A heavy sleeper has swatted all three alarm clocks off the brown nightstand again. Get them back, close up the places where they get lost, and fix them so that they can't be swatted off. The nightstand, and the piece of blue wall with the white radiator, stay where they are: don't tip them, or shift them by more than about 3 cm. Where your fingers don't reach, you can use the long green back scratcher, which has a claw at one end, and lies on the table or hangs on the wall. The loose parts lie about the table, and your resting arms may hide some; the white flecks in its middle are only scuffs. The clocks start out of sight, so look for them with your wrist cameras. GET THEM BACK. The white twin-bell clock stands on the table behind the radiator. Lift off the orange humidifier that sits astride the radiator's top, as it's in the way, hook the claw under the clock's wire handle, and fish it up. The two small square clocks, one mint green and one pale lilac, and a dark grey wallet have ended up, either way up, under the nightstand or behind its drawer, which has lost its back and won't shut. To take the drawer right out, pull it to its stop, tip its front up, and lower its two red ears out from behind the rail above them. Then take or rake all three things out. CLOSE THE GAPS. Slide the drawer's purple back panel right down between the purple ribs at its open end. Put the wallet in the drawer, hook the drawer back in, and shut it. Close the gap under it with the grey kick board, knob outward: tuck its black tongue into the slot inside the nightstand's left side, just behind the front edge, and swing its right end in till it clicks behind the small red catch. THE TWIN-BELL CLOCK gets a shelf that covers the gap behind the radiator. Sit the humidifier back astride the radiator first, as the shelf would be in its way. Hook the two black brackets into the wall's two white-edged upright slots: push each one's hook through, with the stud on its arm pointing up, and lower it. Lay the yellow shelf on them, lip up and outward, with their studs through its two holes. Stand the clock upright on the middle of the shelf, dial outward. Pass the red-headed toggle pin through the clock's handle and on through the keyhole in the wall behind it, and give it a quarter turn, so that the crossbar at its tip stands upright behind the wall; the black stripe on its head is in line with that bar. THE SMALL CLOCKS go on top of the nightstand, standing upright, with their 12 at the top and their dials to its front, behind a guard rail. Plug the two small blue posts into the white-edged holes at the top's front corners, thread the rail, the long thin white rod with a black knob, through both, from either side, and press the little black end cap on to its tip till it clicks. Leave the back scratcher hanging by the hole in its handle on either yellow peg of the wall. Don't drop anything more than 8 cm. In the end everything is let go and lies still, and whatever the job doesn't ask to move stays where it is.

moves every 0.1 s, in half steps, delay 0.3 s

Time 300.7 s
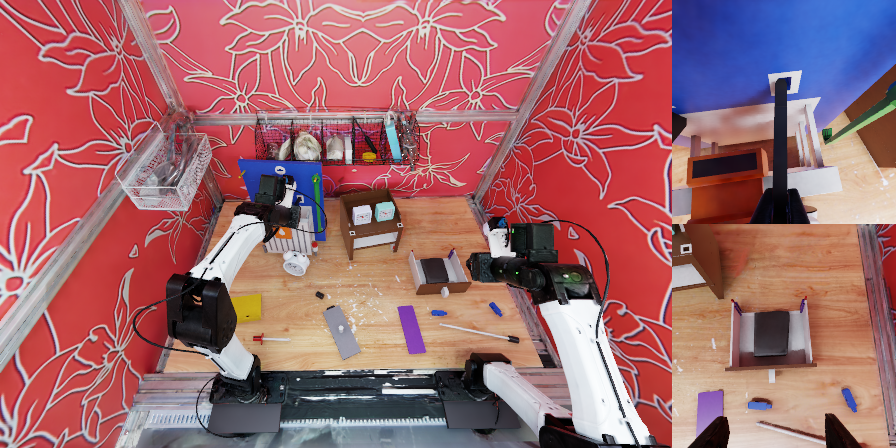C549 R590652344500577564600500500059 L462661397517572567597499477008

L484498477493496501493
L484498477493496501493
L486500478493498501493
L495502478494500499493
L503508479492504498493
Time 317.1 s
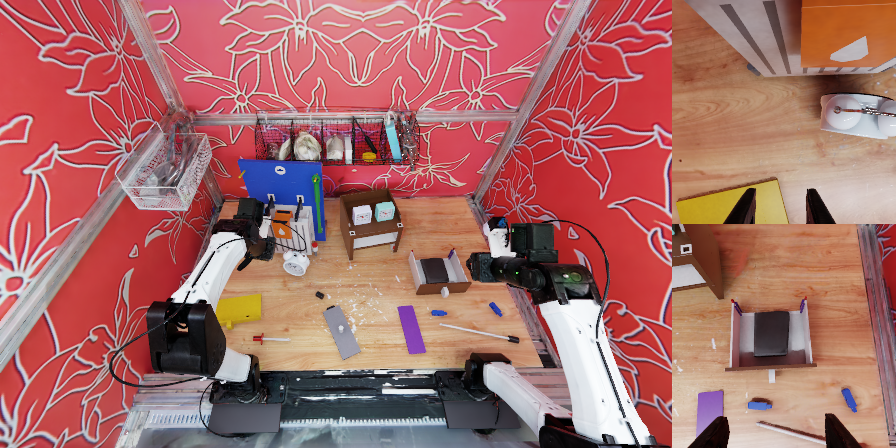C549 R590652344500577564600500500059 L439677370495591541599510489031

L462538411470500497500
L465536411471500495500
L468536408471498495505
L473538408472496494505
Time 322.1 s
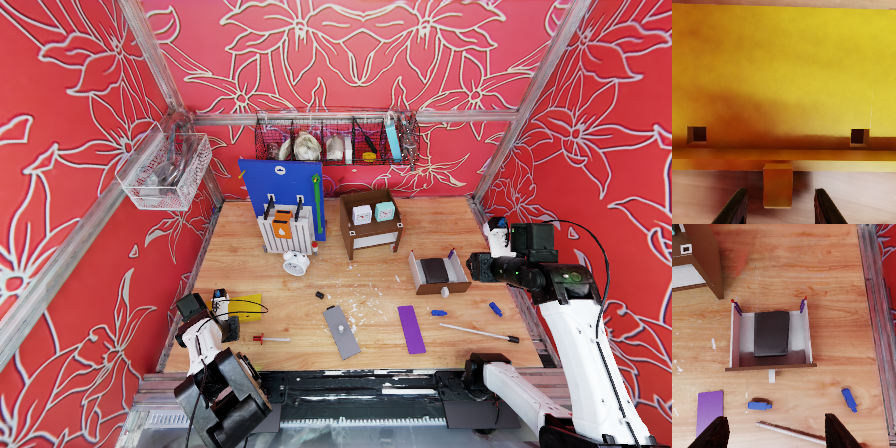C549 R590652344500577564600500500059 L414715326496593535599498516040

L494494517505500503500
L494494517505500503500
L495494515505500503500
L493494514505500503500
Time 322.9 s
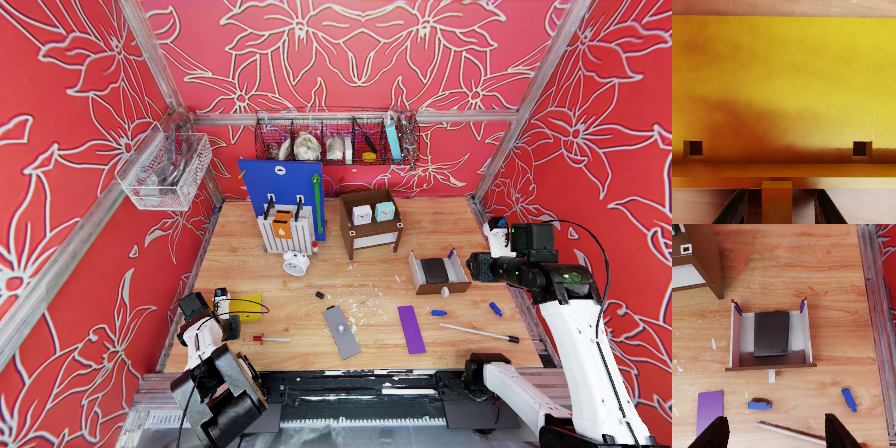C549 R590652344500577564600500500059 L413716327495593537599499516040

hold
hold
hold
L500498500500500500460
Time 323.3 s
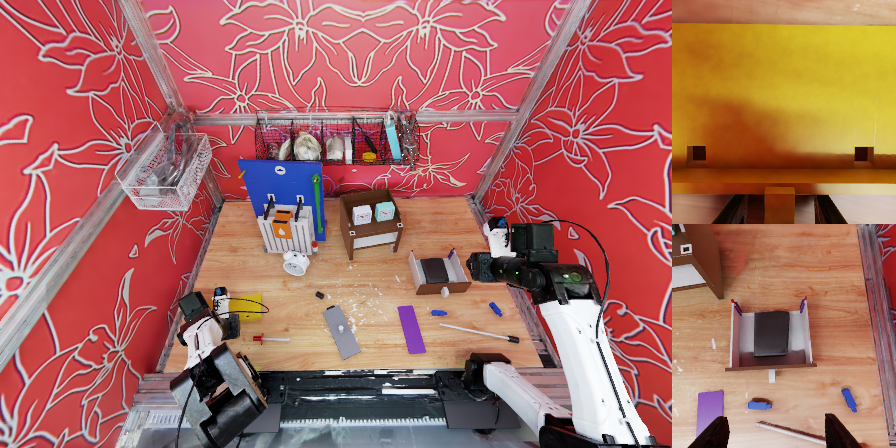C549 R590652344500577564600500500059 L413716328495592538599499516040

L500498500500500500460
L500498500500500500482
L500498500500500500487
L500498500500500500487
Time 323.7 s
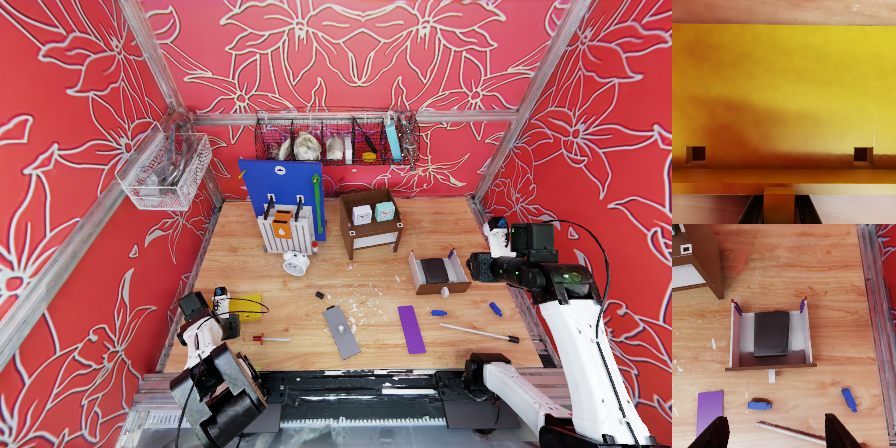C549 R590652344500577564600500500059 L413716328495592538599499516016

L500498500500500500487
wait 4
L501470498
L503440495498498499490
L505402518498502499490
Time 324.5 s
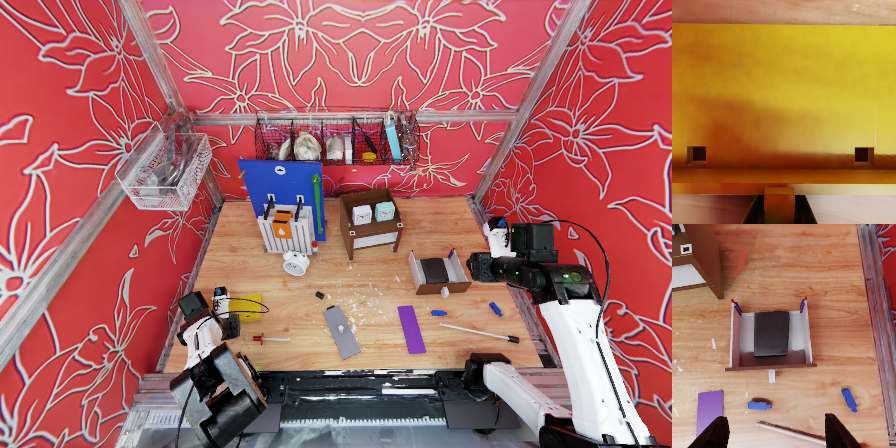C549 R590652344500577564600500500059 L413716328495592538599499516014

L511386534496504498490
L523388546491508496490
L530396545487506494490
L541404546485504495490
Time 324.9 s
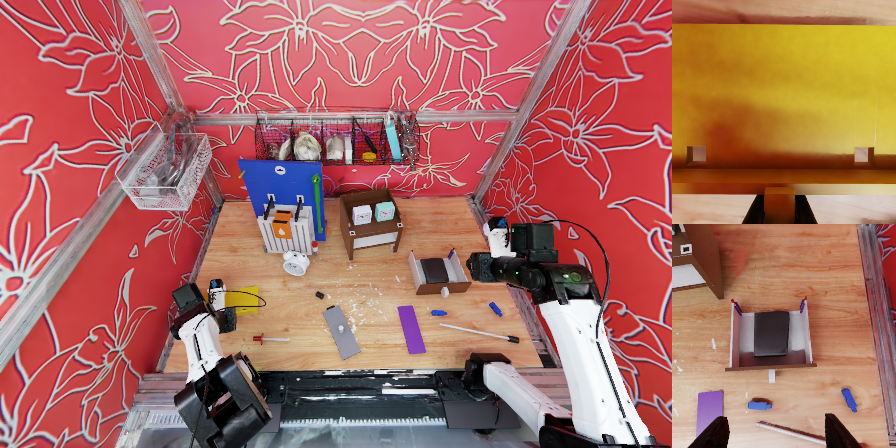C549 R590652344500577564600500500059 L413704331494591541599500514014

L545406545486502498490
L554408545487502499490
L557410544487500499490
L563414540488500501490
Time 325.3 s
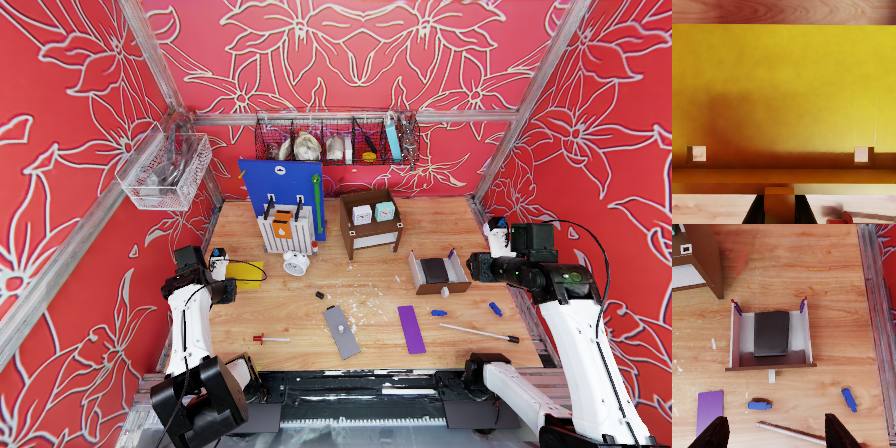C549 R590652344500577564600500500059 L418683343499591541600499504014

L569418537490500502490
L574424526489498504490
L576428518488494503490
L563446521491496505490
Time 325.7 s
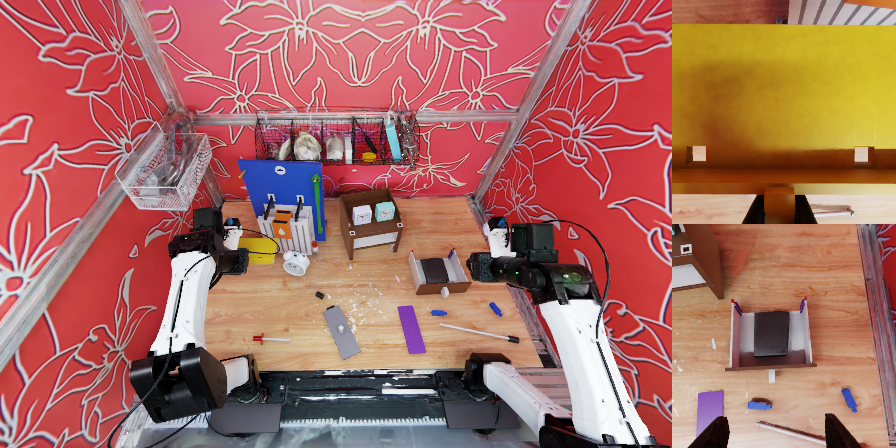C549 R590652344500577564600500500059 L428667353503592540600498498014

L551462528494498504490
L538474536497500505490
L526482534499500506490
L512494554501498507490
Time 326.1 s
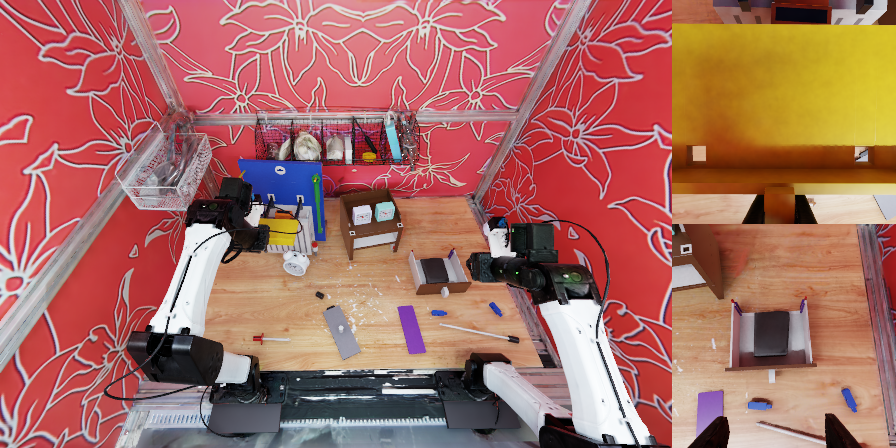C549 R590652344500577564600500500059 L446652360507592539600497491014

L498502570501494507490
L492508565501494507490
L492514565499494506490
L492514560499496506490
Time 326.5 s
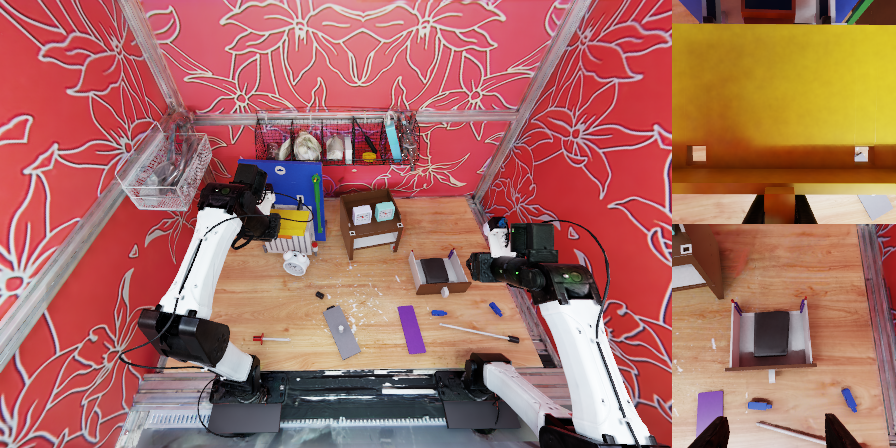C549 R590652344500577564600500500059 L452648366508592538599496488014

L494510565502496505490
L490514559502496505490
L488516550502496505490
L487510542502496505490
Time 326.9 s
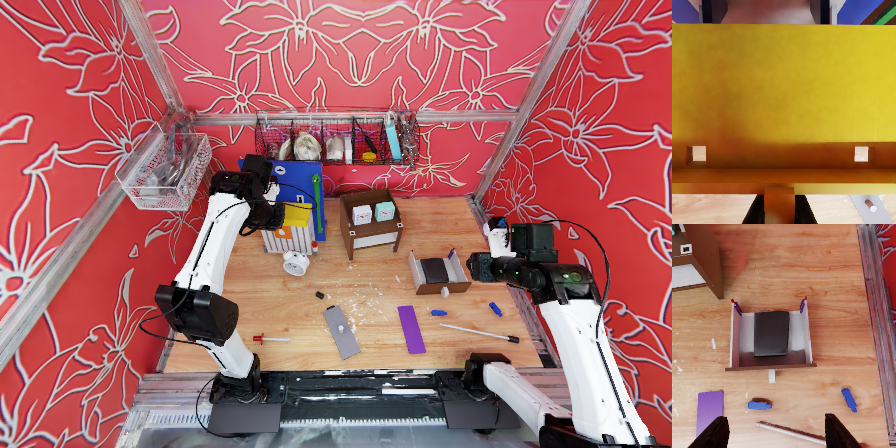C549 R590652344500577564600500500059 L453649375507593537599497489014

L486506540505496504490
L487506538505496504490
L486510535502496505490
L485510537502496505490
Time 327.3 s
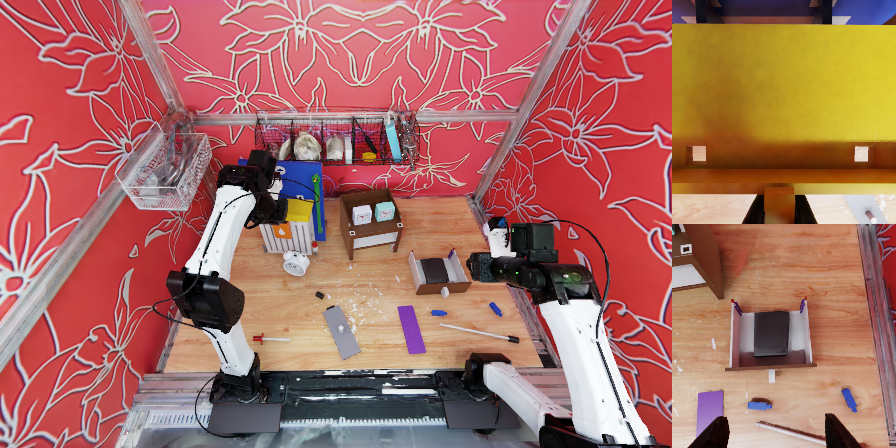C549 R590652344500577564600500500059 L454651381507593536599497489014

L486510535502496505490
L485512526502496505490
L484508521502496505490
L483506517502496505490
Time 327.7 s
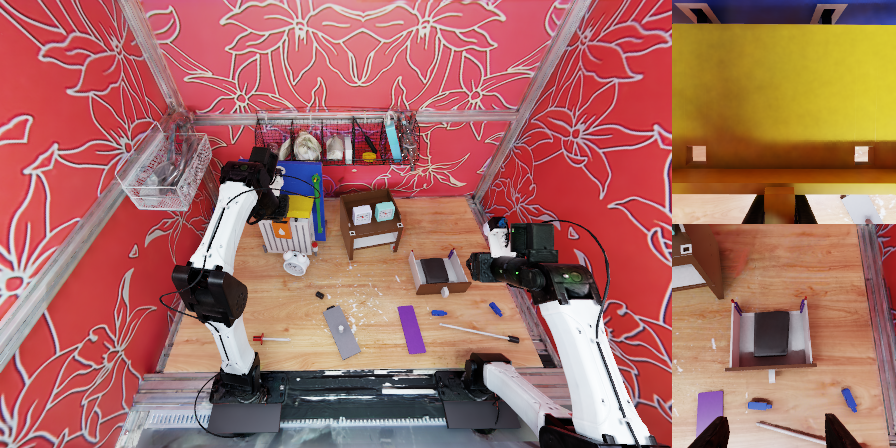C549 R590652344500577564600500500059 L454651384507593537599497489014

L483506517502496505490
L483508517502496505490
L484510515502496505490
L484508515502496505490
